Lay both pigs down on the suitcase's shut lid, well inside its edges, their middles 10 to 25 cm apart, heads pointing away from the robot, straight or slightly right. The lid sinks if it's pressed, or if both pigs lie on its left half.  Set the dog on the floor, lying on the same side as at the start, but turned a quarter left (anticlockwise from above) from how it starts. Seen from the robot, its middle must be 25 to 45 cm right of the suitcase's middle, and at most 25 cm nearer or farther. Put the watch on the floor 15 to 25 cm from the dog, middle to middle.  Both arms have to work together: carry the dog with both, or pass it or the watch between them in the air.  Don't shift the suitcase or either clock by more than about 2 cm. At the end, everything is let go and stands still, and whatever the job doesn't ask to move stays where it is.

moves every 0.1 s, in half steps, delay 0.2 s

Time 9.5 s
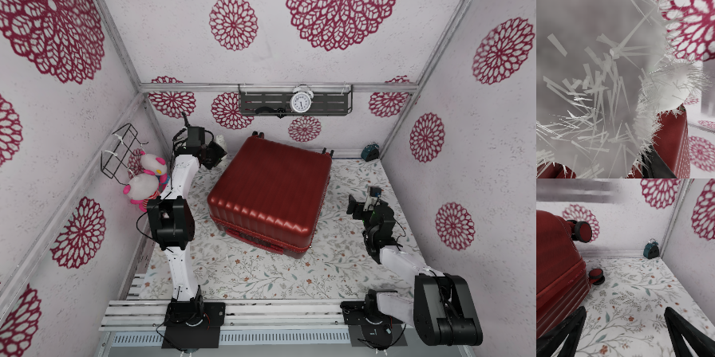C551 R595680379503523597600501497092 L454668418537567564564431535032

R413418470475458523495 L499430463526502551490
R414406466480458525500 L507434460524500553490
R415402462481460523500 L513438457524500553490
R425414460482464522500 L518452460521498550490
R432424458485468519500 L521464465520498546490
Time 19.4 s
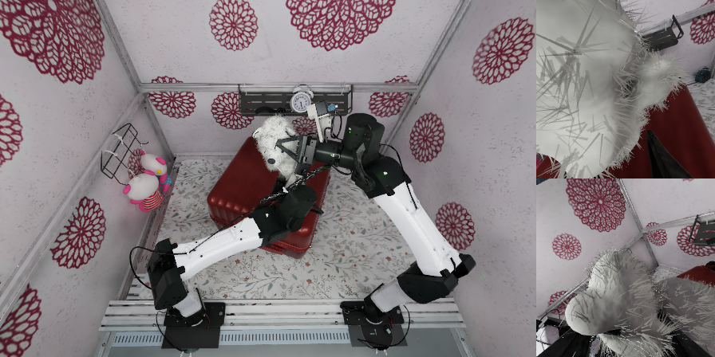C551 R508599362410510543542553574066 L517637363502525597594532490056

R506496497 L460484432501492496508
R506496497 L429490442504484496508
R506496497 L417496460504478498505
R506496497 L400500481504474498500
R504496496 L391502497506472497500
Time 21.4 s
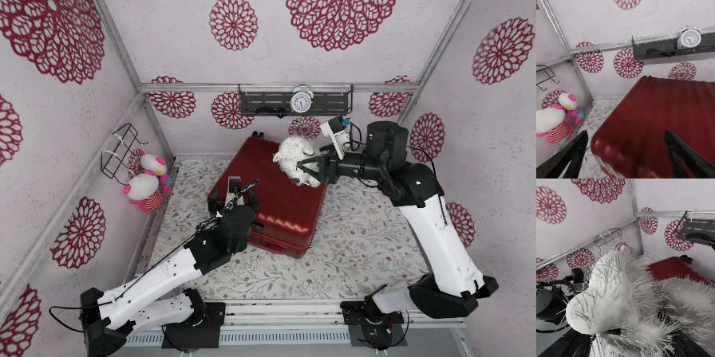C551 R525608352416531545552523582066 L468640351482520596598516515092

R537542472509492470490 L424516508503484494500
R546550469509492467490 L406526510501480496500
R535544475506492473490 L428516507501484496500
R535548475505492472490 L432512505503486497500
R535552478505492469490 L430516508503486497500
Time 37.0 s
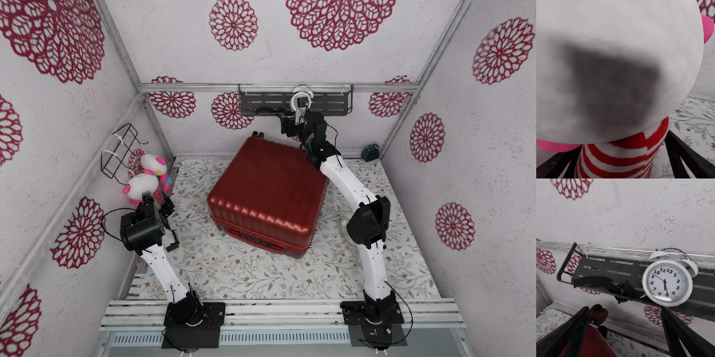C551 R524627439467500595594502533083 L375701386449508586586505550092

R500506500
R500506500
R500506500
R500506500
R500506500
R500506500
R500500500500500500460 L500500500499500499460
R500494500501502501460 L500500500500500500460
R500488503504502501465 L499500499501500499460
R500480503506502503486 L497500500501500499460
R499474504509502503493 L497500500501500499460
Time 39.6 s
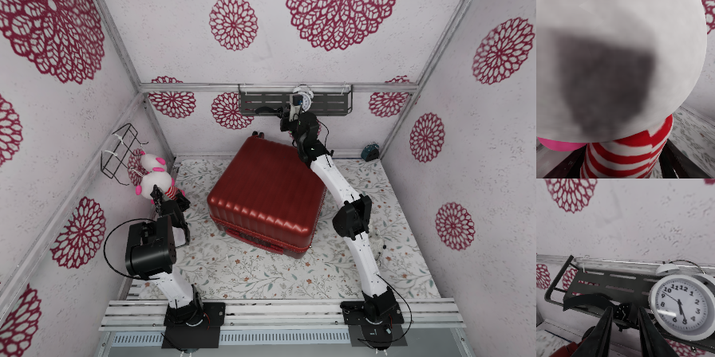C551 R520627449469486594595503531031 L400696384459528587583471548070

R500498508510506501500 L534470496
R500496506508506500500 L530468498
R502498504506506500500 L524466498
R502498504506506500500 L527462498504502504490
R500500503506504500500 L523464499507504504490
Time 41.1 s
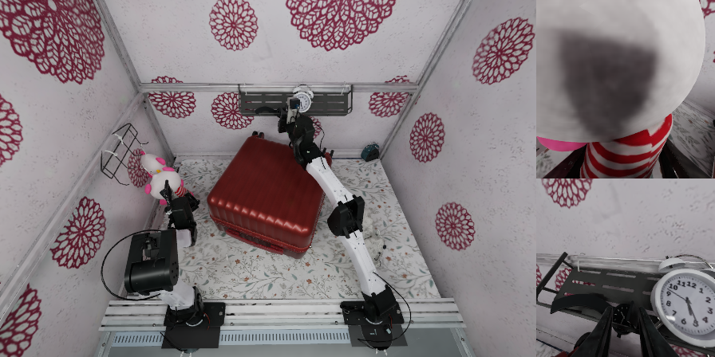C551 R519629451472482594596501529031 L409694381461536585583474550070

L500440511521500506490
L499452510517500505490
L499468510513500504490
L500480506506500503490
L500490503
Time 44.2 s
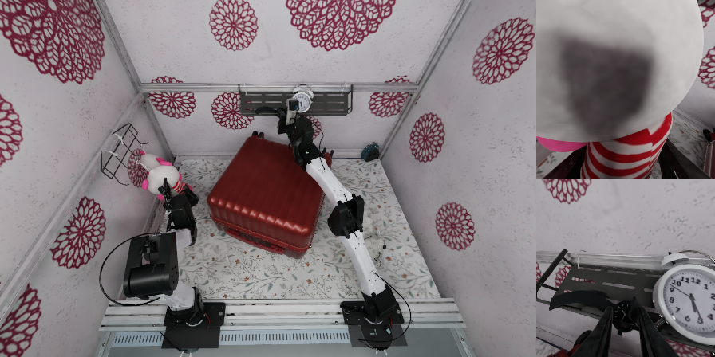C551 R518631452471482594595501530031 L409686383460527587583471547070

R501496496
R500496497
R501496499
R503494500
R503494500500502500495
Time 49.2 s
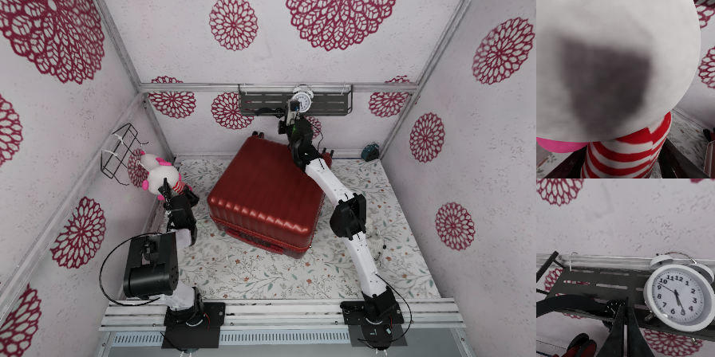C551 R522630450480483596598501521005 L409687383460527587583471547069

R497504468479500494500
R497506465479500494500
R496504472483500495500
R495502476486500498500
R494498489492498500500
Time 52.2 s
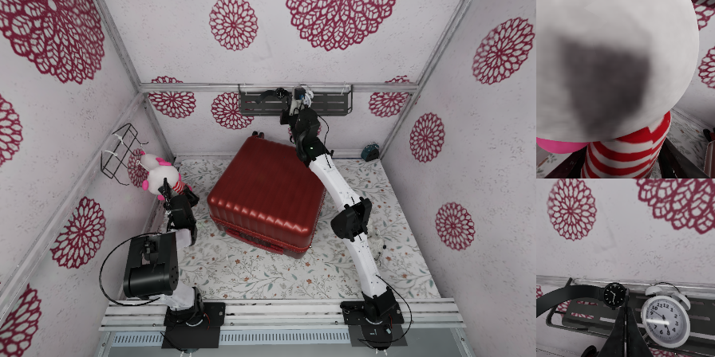C551 R522615444480477595598503521003 L409686383460527587583471547069

R497508506
R497504503
R499500501
R501494499
R501490496
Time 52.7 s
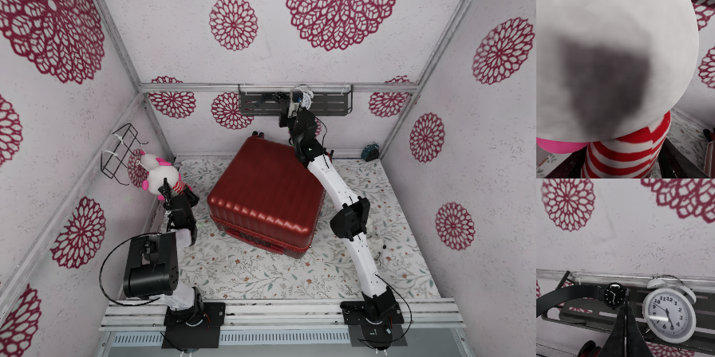C551 R522618445480479596598503521003 L409686383460527587583471547069

R501490496
R501490496
R503490497
R503492497
R503492497
R501496499
R501496499
hold
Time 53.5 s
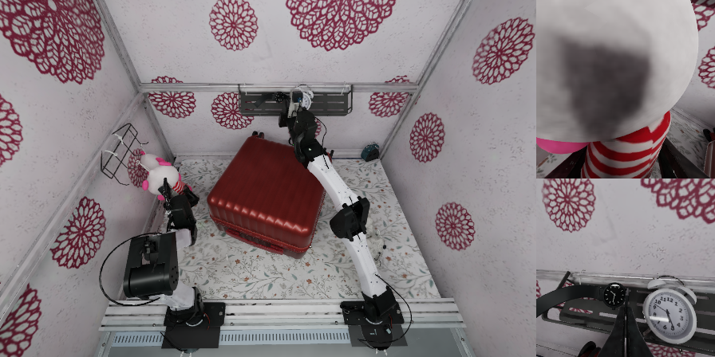C551 R521617445480478595598503522003 L409686383460527587583471547068

R506496470499502501500 L503472500500504503490
R511498439494502503500 L507442498499510504490
R515490410495504506500 L513418498496514507490
R518442413507504512500 L513430504495514506490
R531436414507504512500 L520440505487518505490
R545458422500506511500 L526456502480520503490
R557492422489508506500 L531448499477524504490
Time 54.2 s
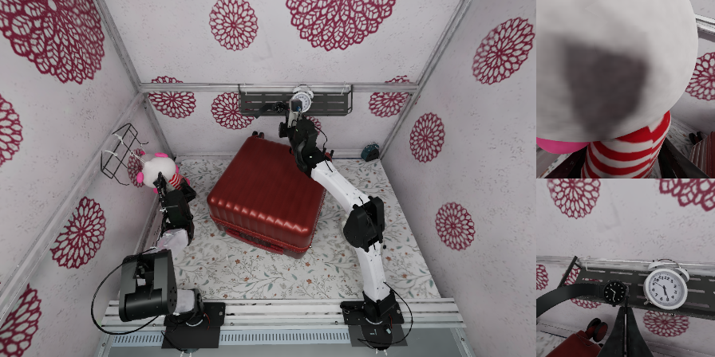C551 R521619433479484596598503522003 L411671382463521590586471542068

R546492442492506506500 L524456501482520505490
R560498463489504503500 L532458497480522501490
R576512480482502499500 L544468494476524499490
R589534484473500494500 L552458491473528497490
R580534490474500495500 L544462491480524498490
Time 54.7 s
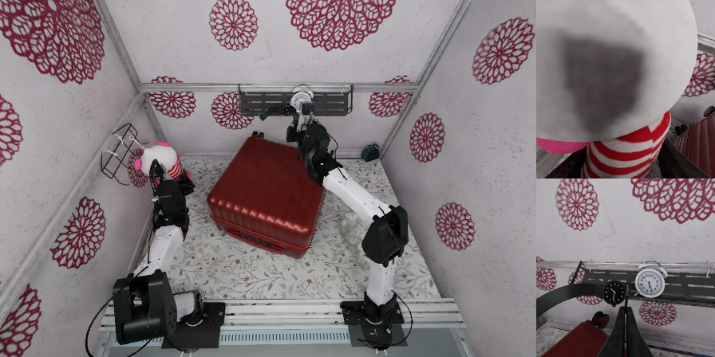C551 R530618422481488598598505520003 L416659382472527592590474535068

R576536486473496494500 L553468490479526496490
R567540481471492492500 L560482488476528494490
R576550478467492491500 L569478488473532491490
R563542479471494492500 L555478488477526492490
R567542475471494492500 L555482485478526491490
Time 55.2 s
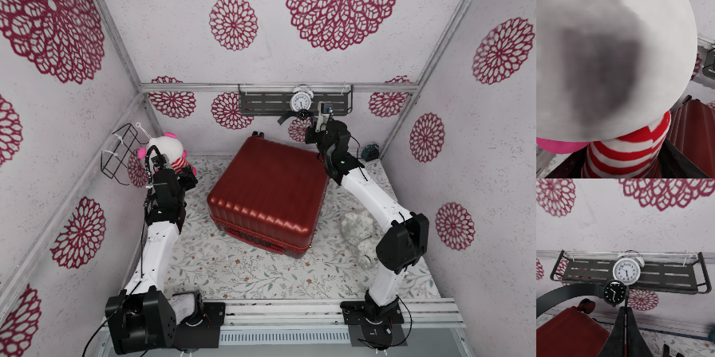C551 R547622421482502598598503518003 L425650380486536592594474524068

R567546472470492494500 L562490484476526488490
R577550468467492491500 L570488483474528487490
R566542471471494492500 L558490488478524488490
R561544467471494492500 L555500491477522487490
R561548461471492492500 L559512492473522485490
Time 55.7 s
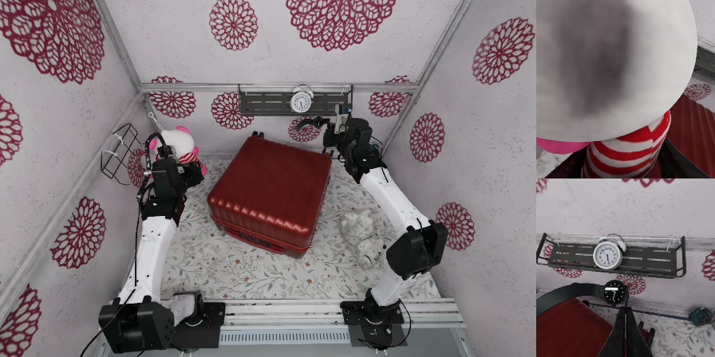C551 R563627419482516597598503517003 L435641378501543590595471512068

R572552458470492491500 L569510493470526483490
R560544463474494492500 L556506492475522485490
R561544461474494492500 L556506490475522485490
R558550458473492491500 L560510488474522484490
R566554452470490491500 L570508489471524481490
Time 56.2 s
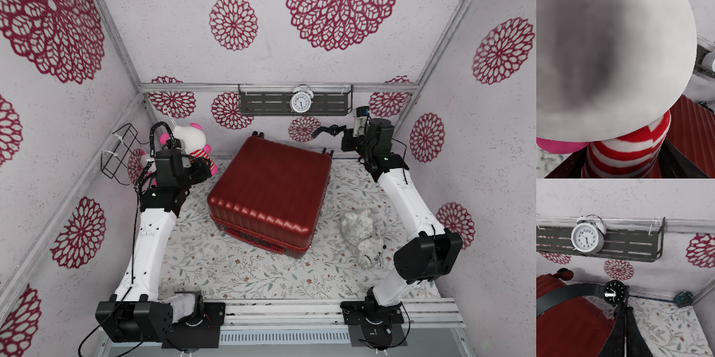C551 R576632415483529594598502517003 L445640376515552584594466505068

R557546457474492492500 L558508491475520485490
R555548456473492494500 L556510490474520484490
R552552456473492494500 L560512488473520485490
R561556453471492492500 L569510488471524484490
R550544459476492494500 L560510488475520485490
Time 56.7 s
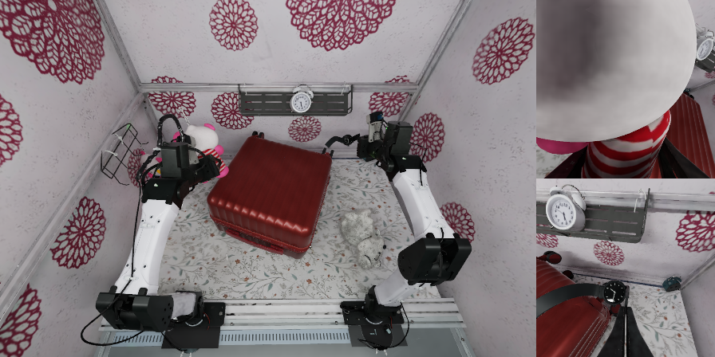C551 R590641409483544588598500519003 L457638375530559575591458497068

R548548460476492494500 L558514485473520485490
R545554463474492495500 L562514484471520484490
R554562466473492494500 L572510485470522483490
R544556473476494497500 L559512487474518487490
R542570479474494495500 L560514482473518485490
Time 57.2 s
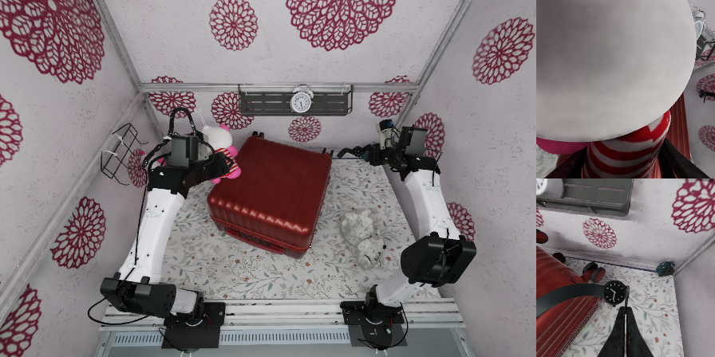C551 R603649404485555582598498519003 L468637374543564563586451491068

R538580483472492495500 L562514481473520485490
R543590483467492494500 L573512481471524484490
R535578483472494495500 L560514482474520487490
R532580483472496495500 L562516481471520487490
R529582483473496494500 L564516478470520485490
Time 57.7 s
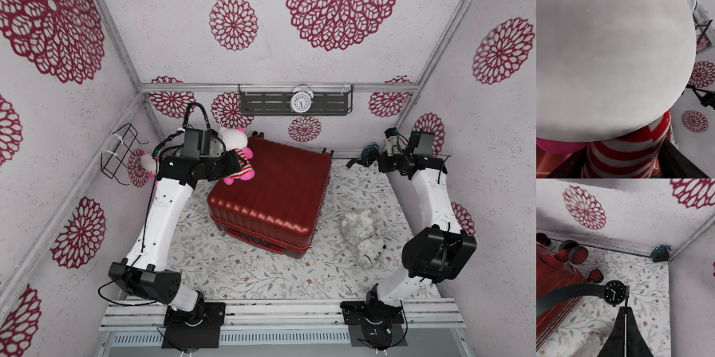C551 R612660402487565575598496520003 L478637372553567552582444488068

R536594485470496494500 L574512476470524485490
R535588483472498495500 L562514478473520488490
R532596481470498494500 L561516475470520488490
R528600479469498493500 L564516472470520488490
R526612478466498490500 L574514471468524487490
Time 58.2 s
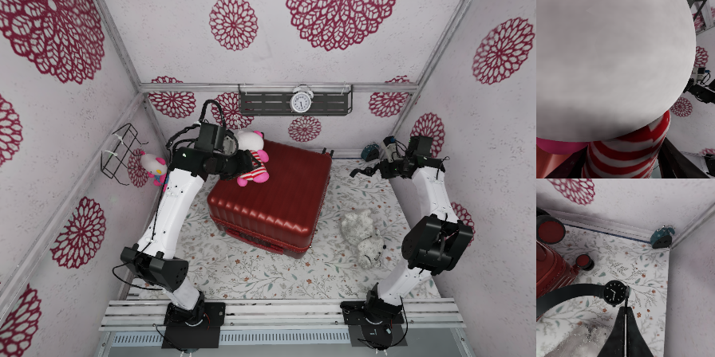C551 R618673402490574567597494522003 L491638370563568537576437485068

R523606475466500493500 L561516472471520487490
R523612472466500493500 L561516470470520488490
R522610471466500490500 L564516467468522487490
R523618470464498488500 L575514464468526487490
R519600474469498493500 L560516468471522490490
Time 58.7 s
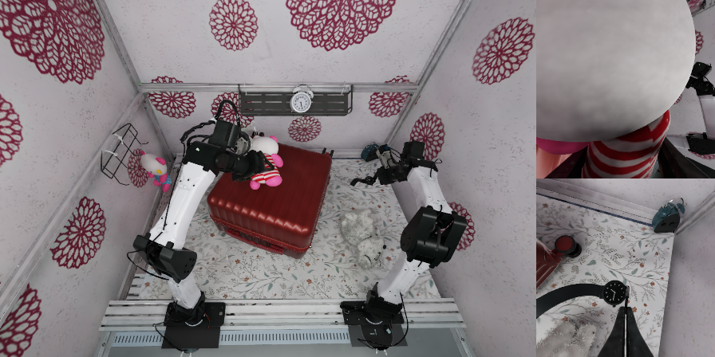C551 R621686402494582557597490523003 L501638366570567524571432484068

R515594475473498494500 L555522467471522490490
R511582477477500495500 L550522467473522491490
R509578476480500495500 L551520469474524490490
R508576477480500498500 L549518471476524491490
R508564477482500499500 L535518478479518494490
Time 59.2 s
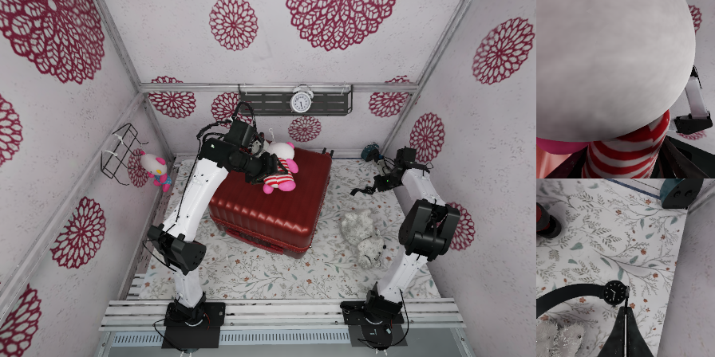C551 R625700400499588547596487525003 L513640362576565506564426482068

R504556479486498500500 L521522481481518496490
R502552477487498502500 L514526483484520496490
R499552477487498502500 L511528485487522496490
R499550477487500502500 L509530487489522498490
R498552479487500502500 L508530488489522498490
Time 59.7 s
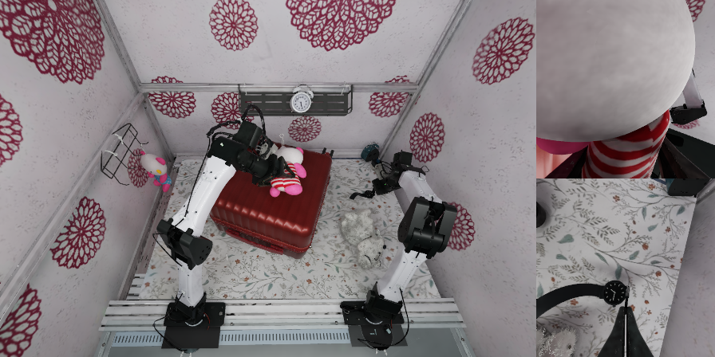C551 R626705400500589546596487525003 L517642360577563498562424481068

R498554476486500503500 L507528487489520498490
R498552476486500503500 L507522487489518498490
R499546475486500503500 L504518487489514498490
R499540475487500505500 L504512490489510498490
R499536475487500505500 L504512490489508498490
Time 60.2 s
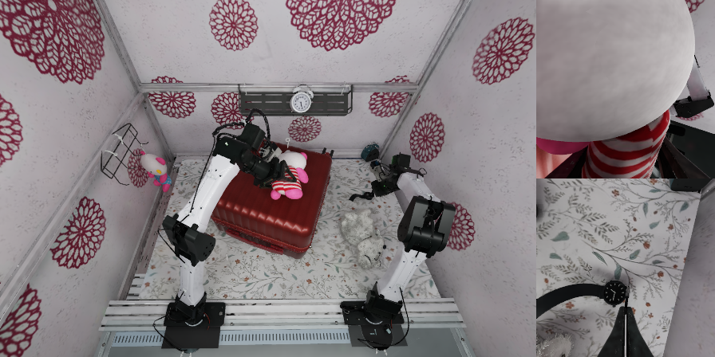C551 R626708400501589546596486525003 L518645360577564492561424476068

R496536475487500505500 L503510491489508498490
R493536475486498503500 L503512491489508498490
R495536473486500503500 L501510493489506498490
R495532476487500505500 L500508494493502499490
R497522480490500502500
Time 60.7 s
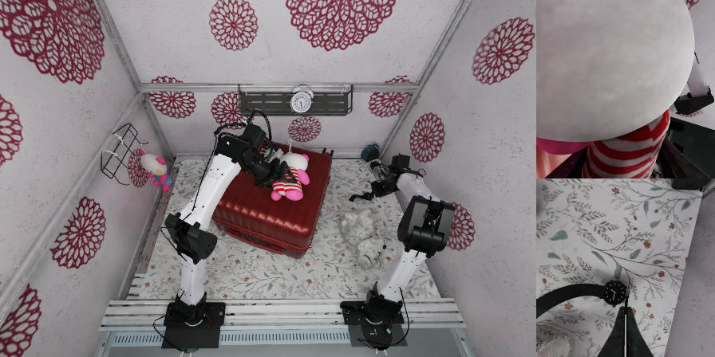C551 R626710400501589545596487525003 L518647359577563487559423476068

R497512486493500502500
R498504493
R498500496
hold
hold
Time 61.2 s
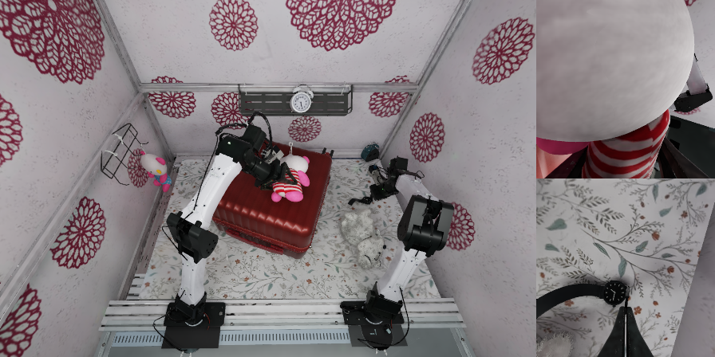C551 R625712397500591541596489526003 L518647358577562485559422478068

hold
L500494500
L500492500
L499492499
L499494499
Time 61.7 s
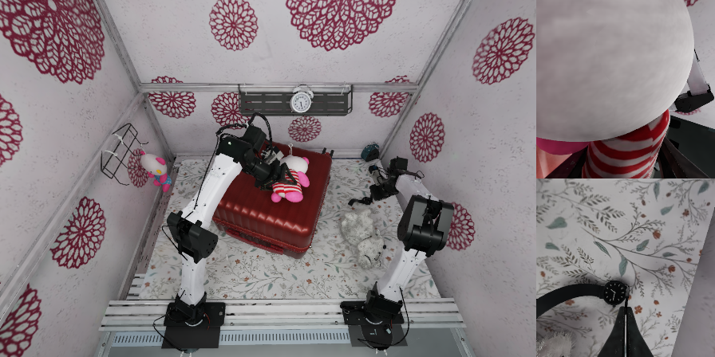C551 R625713397499591541596489526003 L518648359577562485559422478068

L499494499
R501498501500500500522 L499494499500500500515
R501498501500500500522 L499494499500500500515
R502496504503500500513 L499496499500500500513
R502496507
R502496507
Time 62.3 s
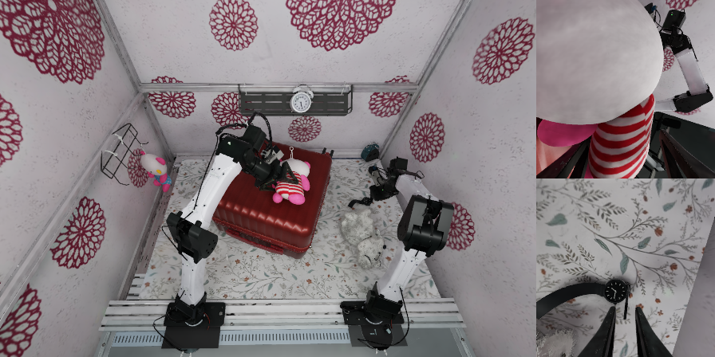C551 R625713396499592539596490526025 L518647359577562486559422477081

R502494507
R501474501 L489488498499494501500
R503454494 L480476495499488501500
R501422487503498500512 L462460497500480500507
R498394479503498500512 L445448498501474499507
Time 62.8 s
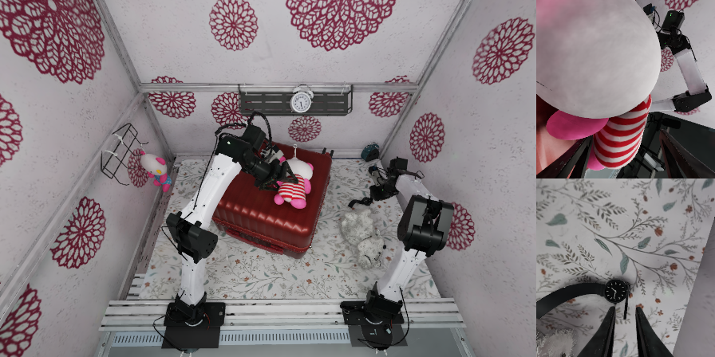C551 R625713396499592539596490526025 L517646358577562486559422479081

R493376475504500498534 L435456505503472503509
R489374471503500500529 L435476513503472506505
R486384465501500501515 L441496519502472510500
R486396462497500503529 L442516530503472514500
R482402458494500503528 L439526539508472518500
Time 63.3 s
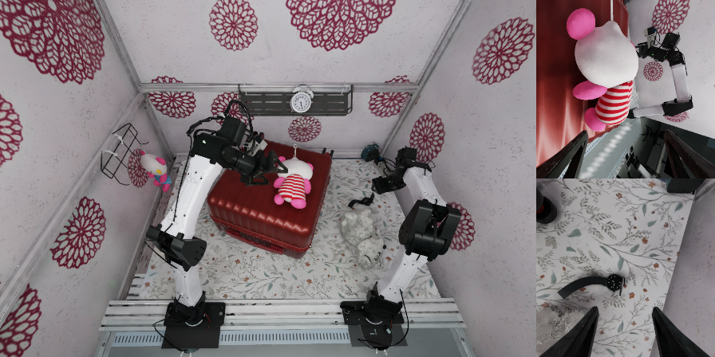C551 R625693396501591542596487526064 L506633358580560502559421484092

R482400458494500503515 L436528545515472519500
R485428464 L430530552521470522500
R488460466 L424530558525468523500
R489486471494500503500 L435524555525472520500
R491490478 L434528562525472520500
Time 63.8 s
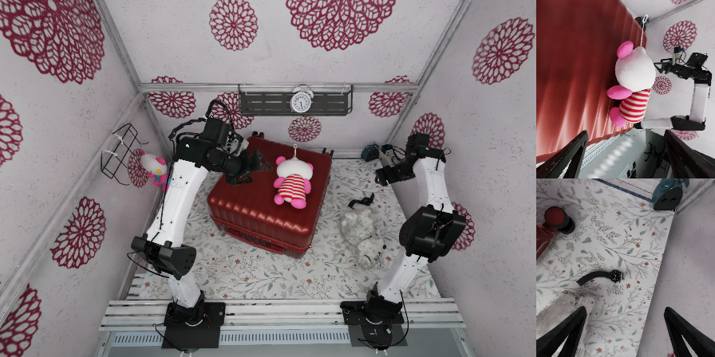C551 R625679393500591542596488526092 L493636362573566519568428490092

R492488485 L431532565526472522500
R492486485 L434532564523474522500
R494486486 L430532566526474522500
R495490490 L427530569528474523500
R497498494 L429532565526474522500
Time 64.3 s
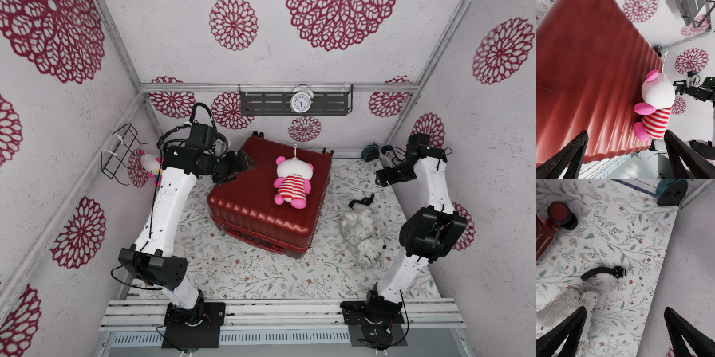C551 R624677390500591541596488526092 L479641371560569540577436495092

R499506499 L426530565528474523500
R499508501 L423532565529472524500
R499504501 L423530565528474523500
L420530565529472524500
L417530568529472524500
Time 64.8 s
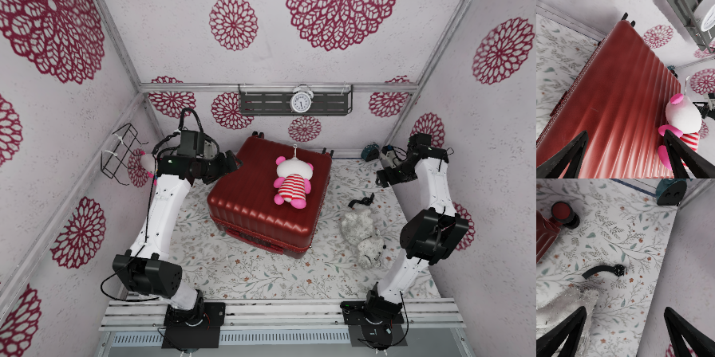C551 R624677390500591541596488526092 L467647377546570555583444501092

L419532564529472524500
L414528562529472524500
L414528559529472524500
L414524557529472524500
L413526552531472526500
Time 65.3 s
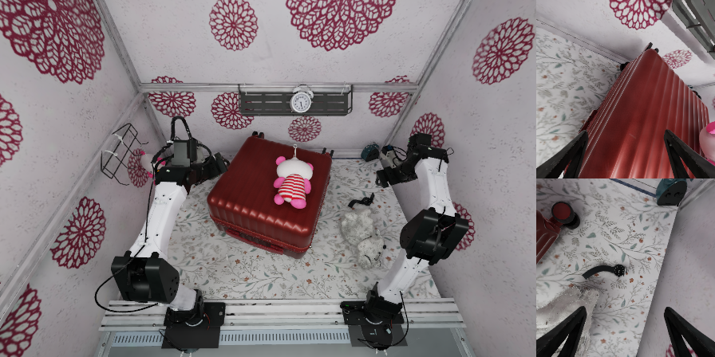C551 R623677390500591541596489526092 L451655386528566570588453510092

L411526551531472526500
L412524547531472526500
L410520544529470527500
L408520543531468529500
L412518538529470527500
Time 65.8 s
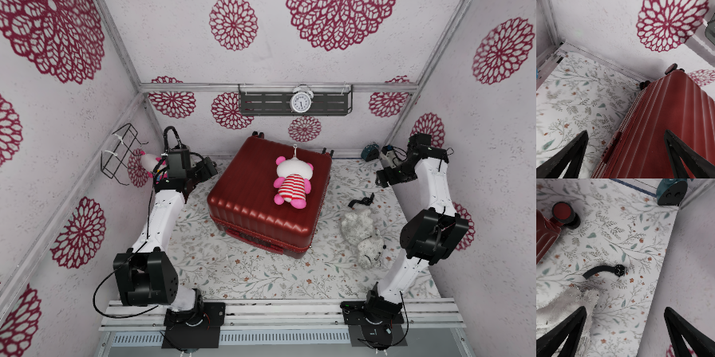C551 R623677390500591541596489526092 L436663392509559580590461519092

L408524534529468527500
L405528531528468529500
L413530528525470526500
L412534527525468529500
L409538524526466530500
